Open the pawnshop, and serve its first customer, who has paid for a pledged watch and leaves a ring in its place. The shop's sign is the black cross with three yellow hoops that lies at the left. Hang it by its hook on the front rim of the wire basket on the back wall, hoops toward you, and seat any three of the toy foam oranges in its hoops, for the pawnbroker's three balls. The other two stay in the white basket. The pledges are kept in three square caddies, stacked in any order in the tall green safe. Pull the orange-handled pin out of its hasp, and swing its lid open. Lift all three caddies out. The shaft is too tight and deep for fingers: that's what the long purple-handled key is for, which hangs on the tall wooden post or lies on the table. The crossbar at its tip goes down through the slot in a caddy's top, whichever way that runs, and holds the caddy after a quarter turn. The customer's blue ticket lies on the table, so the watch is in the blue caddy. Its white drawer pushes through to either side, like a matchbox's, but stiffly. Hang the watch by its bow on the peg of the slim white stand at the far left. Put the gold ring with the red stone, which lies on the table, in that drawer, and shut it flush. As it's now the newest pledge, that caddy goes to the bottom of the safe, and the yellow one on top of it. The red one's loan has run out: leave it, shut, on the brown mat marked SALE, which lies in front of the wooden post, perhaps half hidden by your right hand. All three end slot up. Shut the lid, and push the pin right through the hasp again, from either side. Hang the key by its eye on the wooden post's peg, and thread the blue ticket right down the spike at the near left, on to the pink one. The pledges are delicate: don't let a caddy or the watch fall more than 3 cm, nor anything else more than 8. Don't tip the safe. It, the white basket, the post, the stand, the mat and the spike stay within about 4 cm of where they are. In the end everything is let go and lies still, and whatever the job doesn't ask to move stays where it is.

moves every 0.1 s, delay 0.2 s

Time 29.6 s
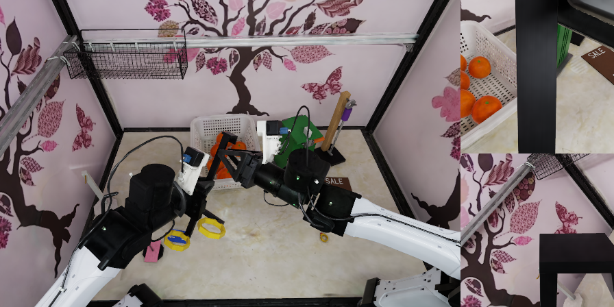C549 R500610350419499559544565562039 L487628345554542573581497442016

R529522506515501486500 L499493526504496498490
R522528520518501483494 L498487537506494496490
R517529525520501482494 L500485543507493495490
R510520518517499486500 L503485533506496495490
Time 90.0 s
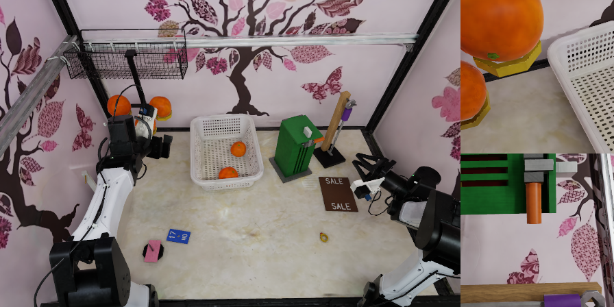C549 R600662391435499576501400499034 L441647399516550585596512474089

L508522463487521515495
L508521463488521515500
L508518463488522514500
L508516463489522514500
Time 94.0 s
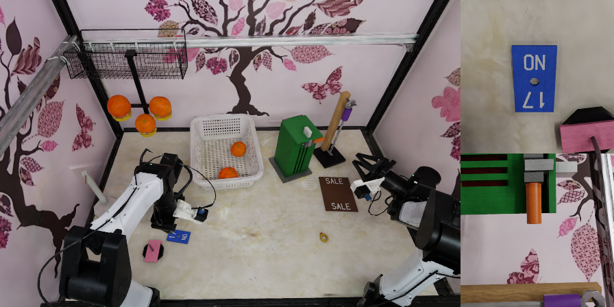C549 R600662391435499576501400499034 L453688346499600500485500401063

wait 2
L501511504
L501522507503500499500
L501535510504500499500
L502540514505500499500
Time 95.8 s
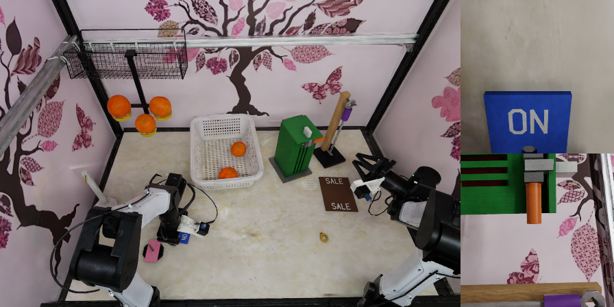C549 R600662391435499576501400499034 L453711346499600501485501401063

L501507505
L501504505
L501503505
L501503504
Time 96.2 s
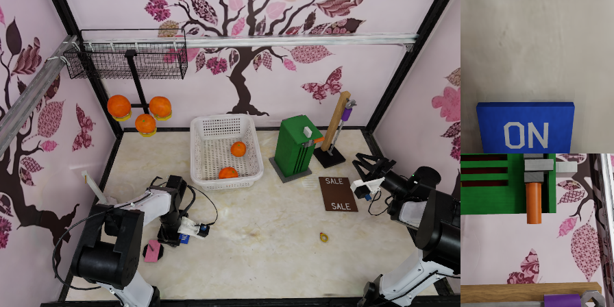C549 R600662391435499576501400499034 L453713346499600501484501401063

L501503503
L501503503
L502501502
hold
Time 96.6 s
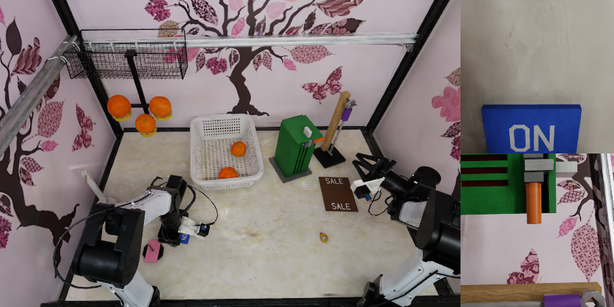C549 R600662391435499576501400499034 L453713347499600501484501401063

hold
hold
hold
L501500500499500500492
L500500500499500500492
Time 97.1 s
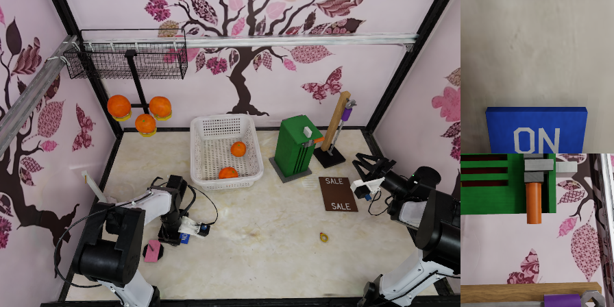C549 R600662391435499576501400499034 L453714347499600502484501401063

L500500500500500500484
L500498501500500500484
L500498501500500500484
L500498501500500500484
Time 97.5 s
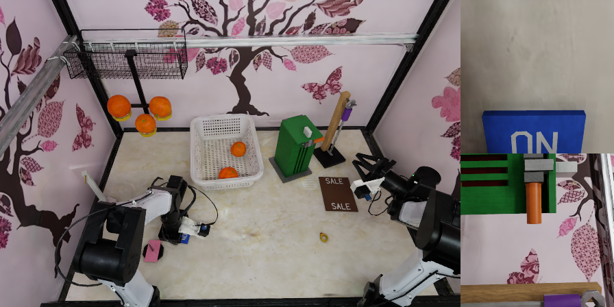C549 R600662391435499576501400499034 L453714347499600501484501401042

L500498501500500500484
L500498501500500500492
L500498501500500500492
L500486499499500500492
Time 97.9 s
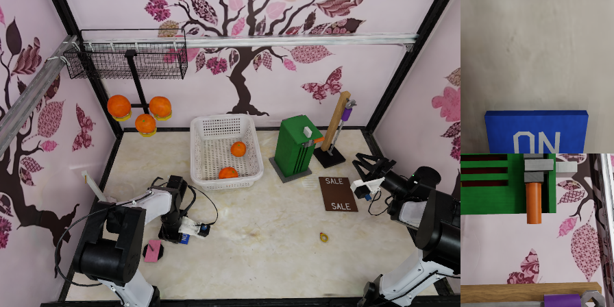C549 R600662391435499576501400499034 L453714347499600501484501401041

L499475495
L499457494498500500490
L499444492
L488444486499501501490
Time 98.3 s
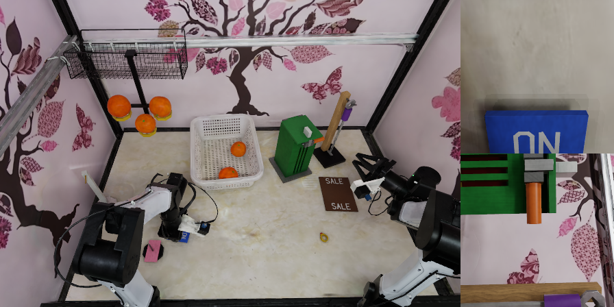C549 R600662391435499576501400499034 L453708347499600500484500401041

L477452477499502501490
L465473467499502502490
L463488468500502502490
L467499472500503502490
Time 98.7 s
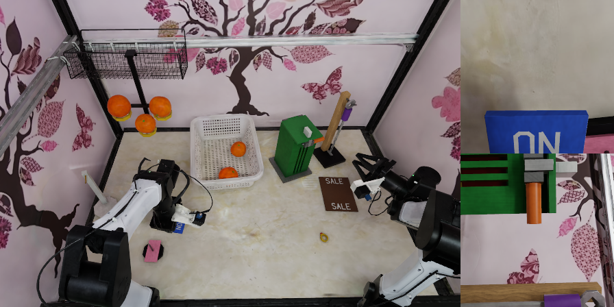C549 R600662391435499576501400499034 L449691345500600504485504401041

L477504478499504502490
L482506483499504502490
L485507486500503502490
L485507486
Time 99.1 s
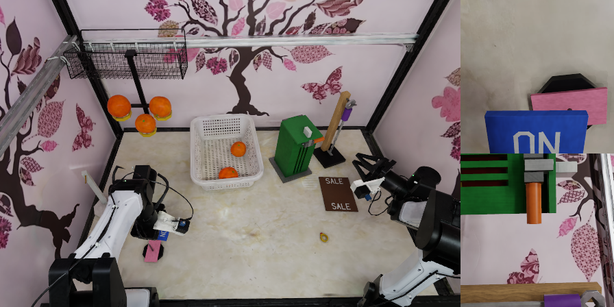C549 R600662391435499576501400499034 L440690339500600506484506402041

L486506489
L489505492
L492507494501500501490
L494510494
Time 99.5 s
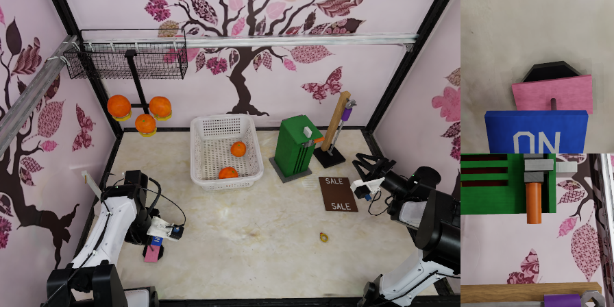C549 R600662391435499576501400499034 L436691336499600506483505402041

L495512495
L495512497
L496508499
L497505500
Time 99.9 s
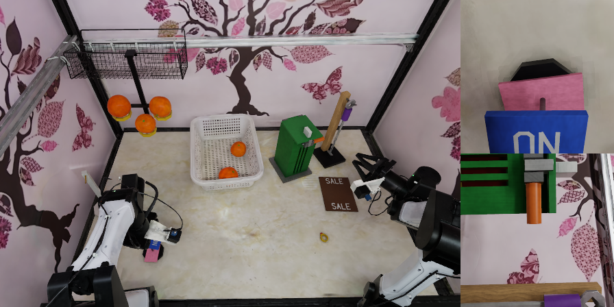C549 R600662391435499576501400499034 L435694334499600505483504402041

L497503501
L498503500
L498503499
L498503499
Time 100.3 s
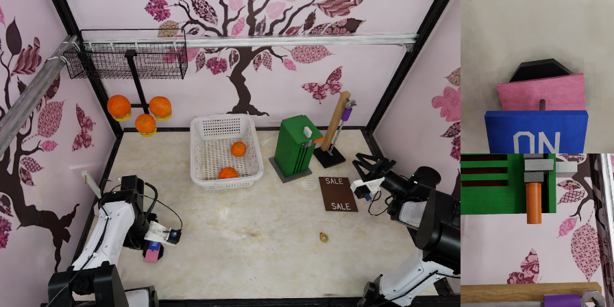C549 R600662391435499576501400499034 L435694334499600505483505402041

L498503499
L498502500
hold
hold
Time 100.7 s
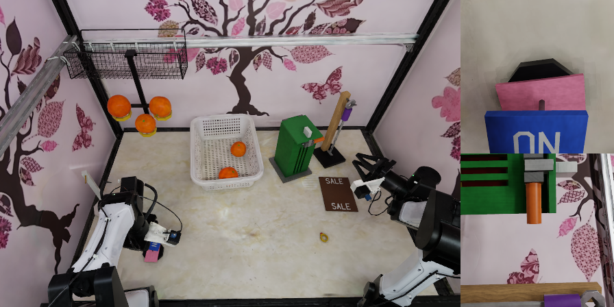C549 R600662391435499576501400499034 L435695334499600506483506402041

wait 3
L499500500
L498500500
L498500500
hold
hold
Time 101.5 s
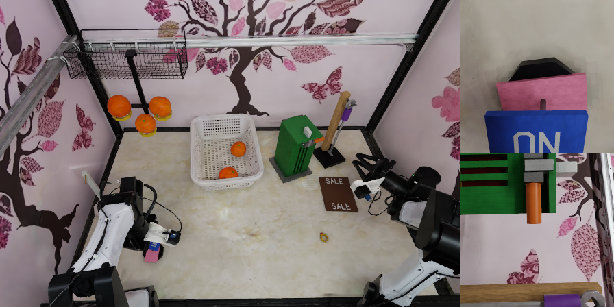C549 R600662391435499576501400499034 L434695334499600507483506402041

hold
L500503499498499500490
L500506498496499500490
L500507498495499499490
L501508498494500499490
L501508497495500499490
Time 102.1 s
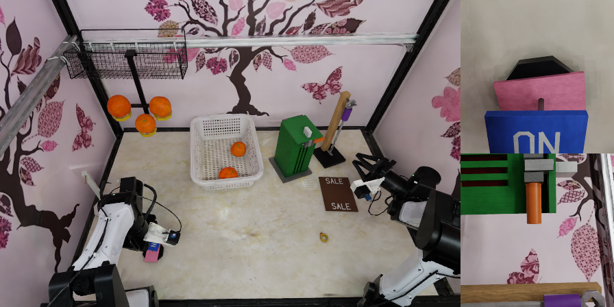C549 R600662391435499576501400499034 L434696334499600504483504401041

L501508497494499499490
L501506498496499499490
L501505498497499499490
L501502499
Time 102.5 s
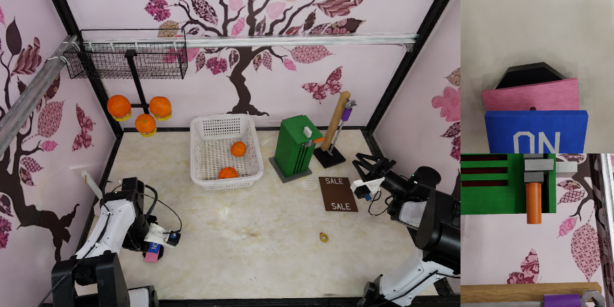C549 R600662391435499576501400499034 L434699333500600499483499401041

L501502498
L501502498
L501502498
L501502499
L501501499
L501501498
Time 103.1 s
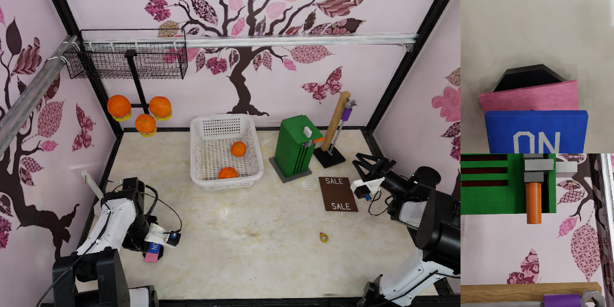C549 R600662391435499576501400499034 L434699333500600499483499401041

hold
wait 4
L501503501501500500490
L501505504503500500490
L501511505504500500490
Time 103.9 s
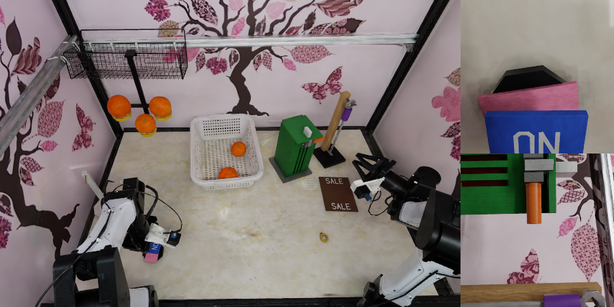C549 R600662391435499576501400499034 L434699333500600498484498401041

L500514507504500500490
L500516507504501500490
L500516508504501500490
L500514508503501500490
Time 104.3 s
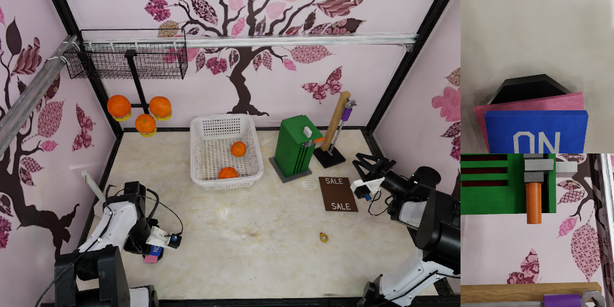C549 R600662391435499576501400499034 L435704332500600499484499401041

L500511508503501500490
L500509508
L500508507
L500508507
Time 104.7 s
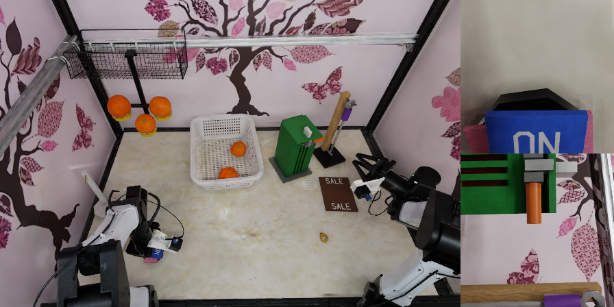C549 R600662391435499576501400499034 L435708332500600499484499401041

L500509506
L500507506
L500504506
L500501506
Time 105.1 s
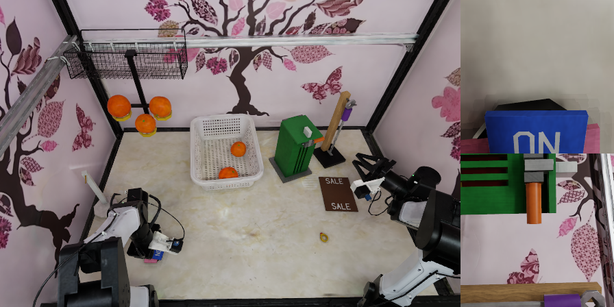C549 R600662391435499576501400499034 L435711332500600500484500401041

L500501506
L500501506
L500501506
L500501505
L500501504
L500501504
L500501504
L500501504
L500501504
L500501504
L500501504
L500501504
L500501504
L500501504
R492500511 L500501504501500500520
R484500521499501500500 L500501504501500500520
R475499531 L501487500499500500514
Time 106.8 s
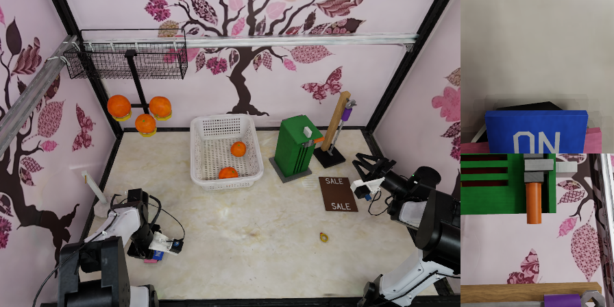C549 R600662391435499576501400499034 L435711333500600500484500401045

R472500536499500500500 L501474493496500500500
R484502527 L501474493496500500500
R495503517 L500462494
R502503507499503500500 L501456491497500500500
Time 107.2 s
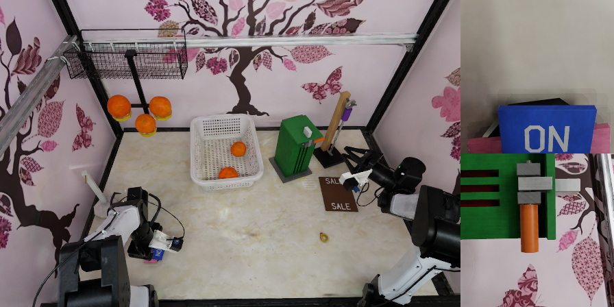C549 R590661400432499573501400499034 L435708334501600501484501401059

R503501505 L501449490496500500500
R503501504 L503446491498497500500
R502501504 L504447490499494500500
R502501504 L505451490499492500500
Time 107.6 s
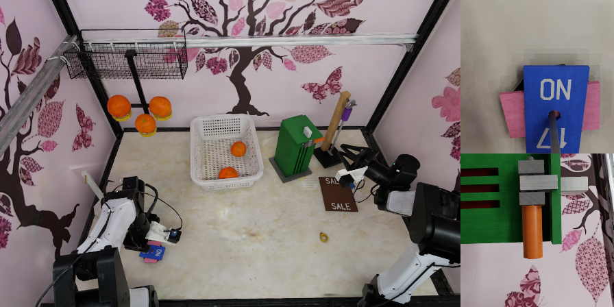C549 R590662400433499574501400500034 L434695336500600503484503401059

R501500503 L506461492500489499500
L507472493501487499500
L508479495503486499500
L507480499505486499500
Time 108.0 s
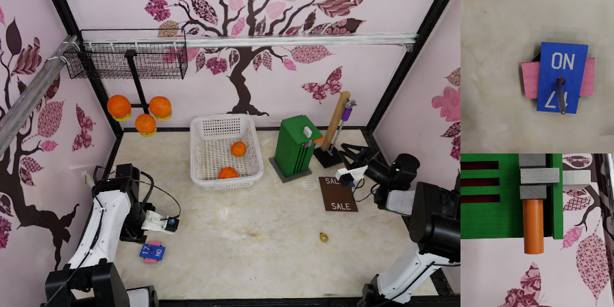C549 R591662401434499575501400500034 L435685337500600505493505400059

L508477504508482499500
L510475506510479498500
L512475507511476496500
L512474508512474495500
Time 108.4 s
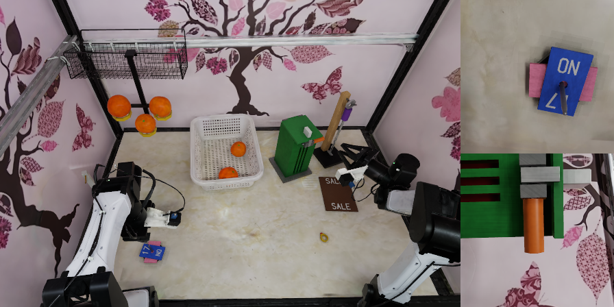C549 R591662402434499575501400500034 L437682338500599510507510401059

L512474510513473494500
L513473510513473493500
L513472510513472492500
L513471511514472491500
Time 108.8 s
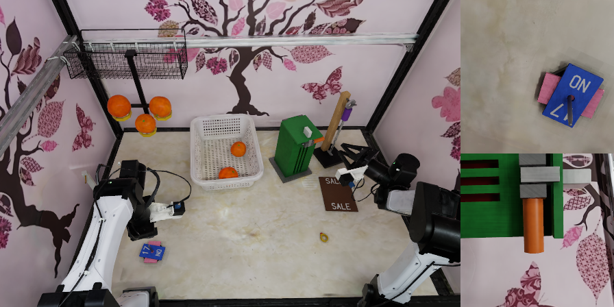C549 R591662402434499575501400500034 L441678340500598519530518406059

L514471510514473490500
L514470510514473489500
L514469509514473488500
L513468509514474486500
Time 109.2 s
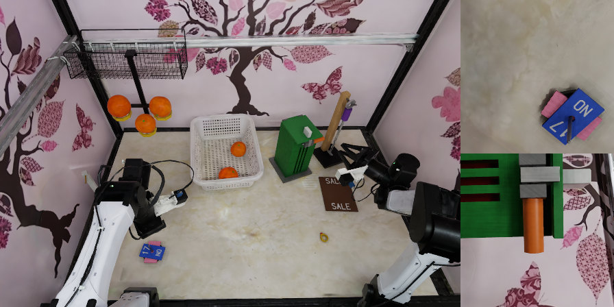C549 R591662402434499575501400500034 L445673342502596528553523418059

L513468508514474485500
L513468508514475485500
L515467508514476484500
L514466508513476483500
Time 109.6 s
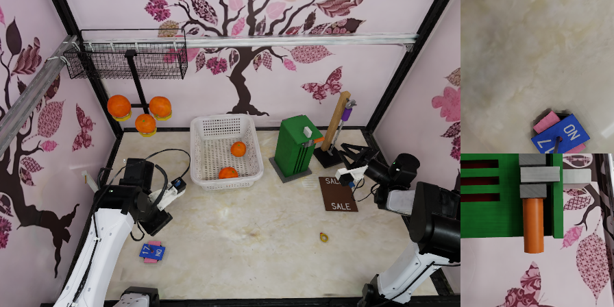C549 R591662402434499575501400500034 L449668344505593537573522435059

L514465507513476482500
L514464506513476481500
L514464504513477480500
L513463504513477479500
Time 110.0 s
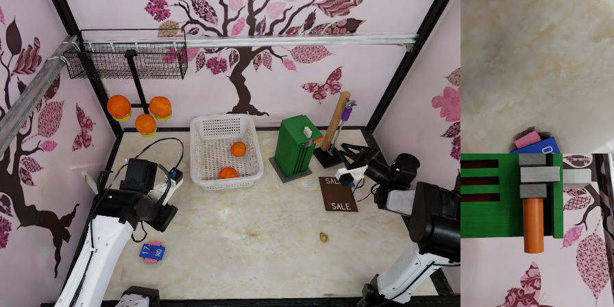C549 R591662402434499575501400500034 L453663345510588546587514453059

L513463504512478478500
L513462503511479478500
L513462503511479477500
L513461501511480476500
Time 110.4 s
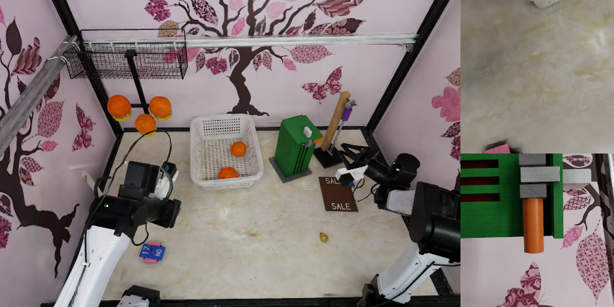C549 R591662402434499575501400500034 L457657345515583553596500472059

L512461500510480476500
L511460499510481475500
L511460499509482474500
L511461498508482474500
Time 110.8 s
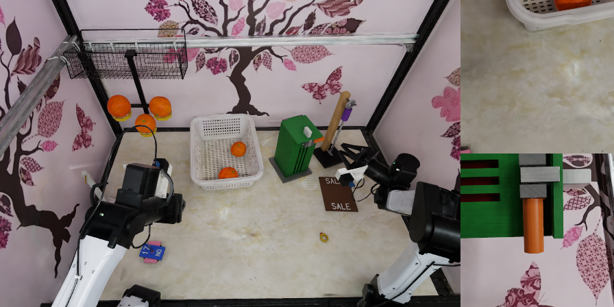C549 R591662402434499575501400500034 L462651344522577560598481489059

L511460497508483473500
L511459496508484473500
L509460496507484473500
L509460495506485472500
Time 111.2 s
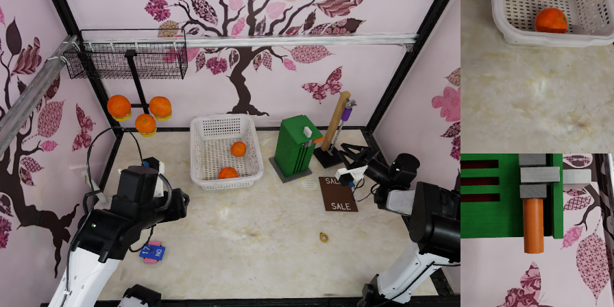C549 R591662402434499575501400500034 L465645342529570566591460503059

L508459494505485472500
L508459493505486471500
L508458492505487471500
L507459491505487471500
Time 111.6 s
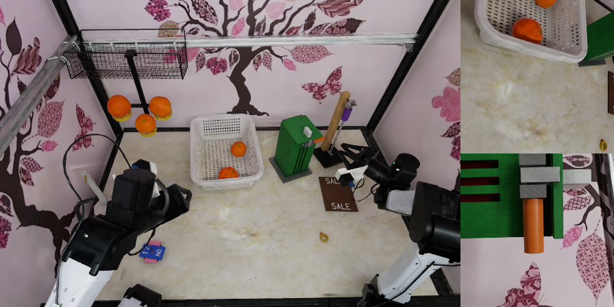C549 R591662402434499575501400500034 L468639341535563569578440514059

L504464493505490478500
L502465494505491479500
L499467495505491481500
L500467494505492482500
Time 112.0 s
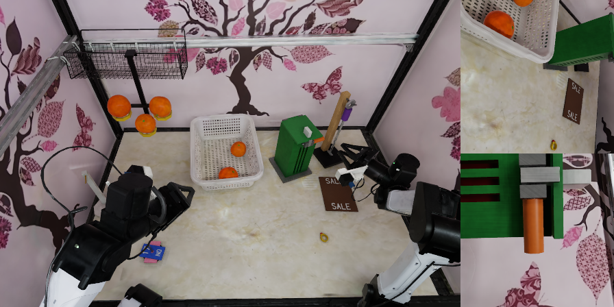C549 R591662402434499575501400500034 L471634338542556571562425522059

L500468493506494484500
L499469494506494485500
L498469494506494486500
L498469494506495487500
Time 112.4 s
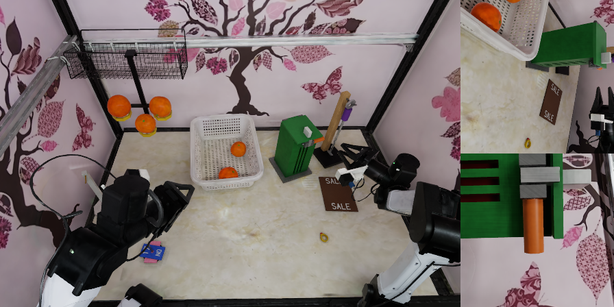C549 R591662402434499575501400500034 L472631337545552572551418527059

L497470494507495488500
L495473496508495491500
L495475497508496493500
L494478499507496495500
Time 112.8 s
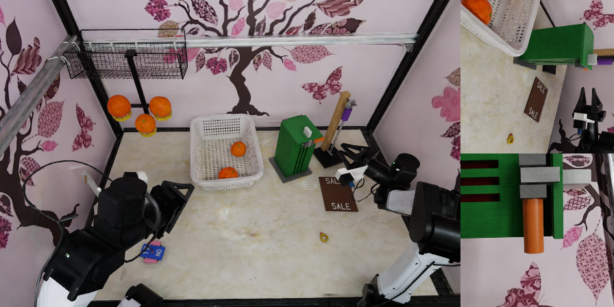C549 R591662402434499575501400500034 L473629336548549573544415528059

L494479499507496496500
L494479499507496496500
L495481499507497497500
L496486499505498498500
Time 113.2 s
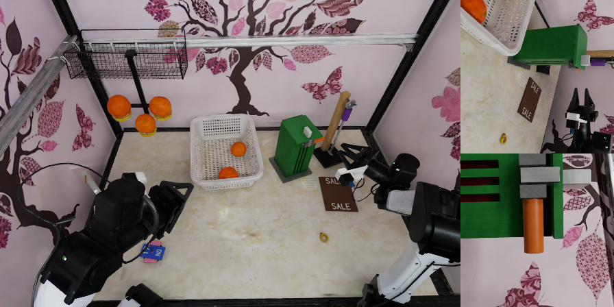C549 R591662402434499575501400500034 L473627336548546575541413527059

L498494500
hold
hold
hold
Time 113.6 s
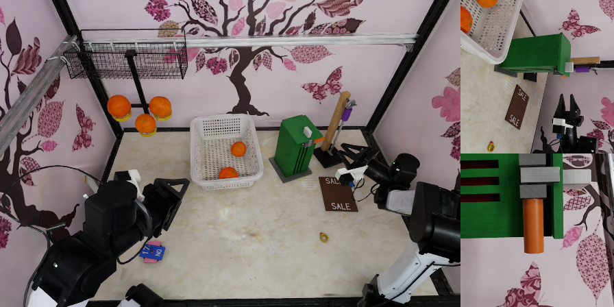C549 R591662402434499575501400500034 L472623335547542578539411524059

hold
R496500506
R491501512500501500500
R485501518
R484505522
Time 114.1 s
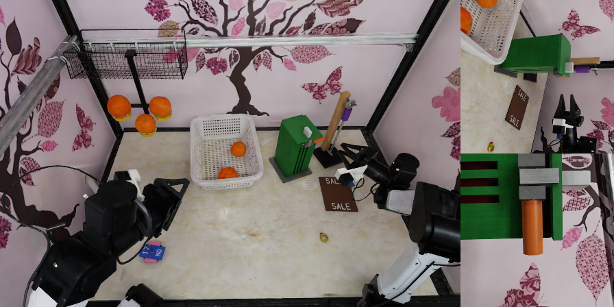C549 R589661402433499575500400498034 L472623335547542578539411524059

R486507523498503501500
R490507521498503501500
R493507518498503501500
R495506514498503501500
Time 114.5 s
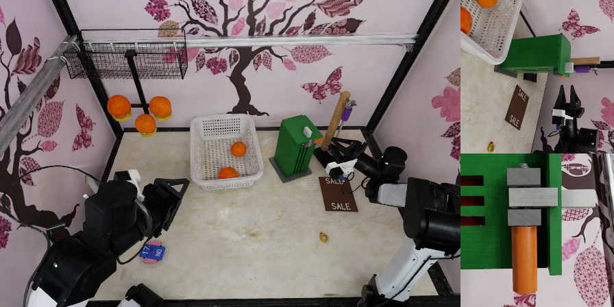C549 R583661408433498574500400498034 L472623335547542578539411524059

R496506512498502501500
R496506511498502501500
R496507510497502501500
R496507509497502502500
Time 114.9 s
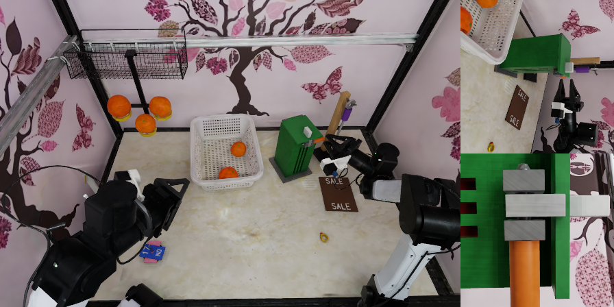C549 R580661412433498574500400497034 L472623335547542578539411524059

R496506509497501502500
R498506508497501501500
R500506506498501501500
R501506504498502501500
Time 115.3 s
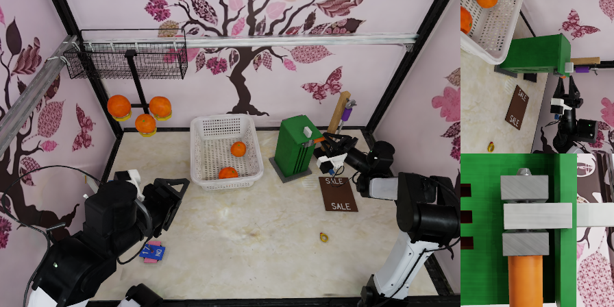C549 R578661414433498574501400497034 L472623335547542578539411524059

R501507503498502501500
R501506503
R502506502
R502505502
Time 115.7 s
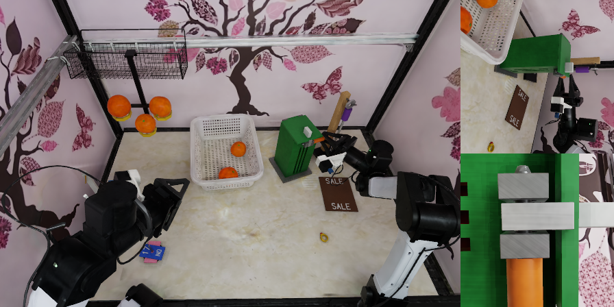C549 R578661414434498575501400498034 L472623335547542578539411524059

R501504501
hold
hold
hold
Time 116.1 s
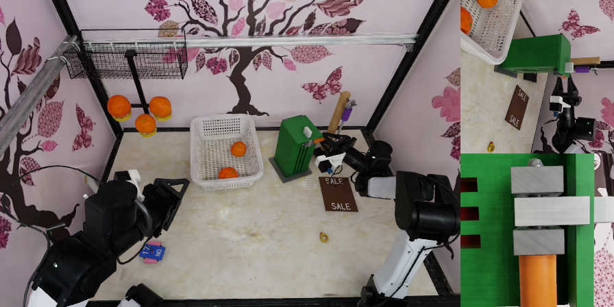C549 R578663415435499576501400499034 L472623335547542578539411524059

hold
R500499500500499500466
R500500500500499500466
R500500500500499500485
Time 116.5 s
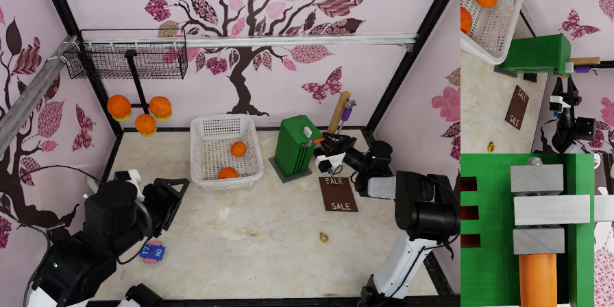C549 R578663415435498576501400499015 L472623335547542578539411524059

R500500500500500500485
R500499500500500500485
R508500502
R515500504
R522500507
R528500509
R530500503
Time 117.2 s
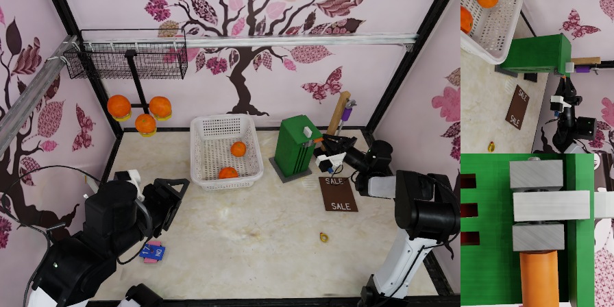C549 R580663416434498575502400499015 L472623335547542578539411524059

R528500497
R530502485497499500490
R532504477496499500490
R527504476496499501490
